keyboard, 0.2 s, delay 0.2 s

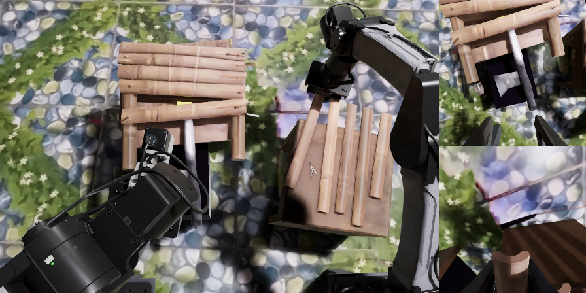R 266 732 348, 1 100 -3, 93 -2 -36, 35. L -90 507 74, 9 87 48, 98 1 -19, 48. Camera 943, 1 96 28, 100 -1 0

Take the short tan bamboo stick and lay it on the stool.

R> a1 r31 w16 i3 l1 x1 L> x1
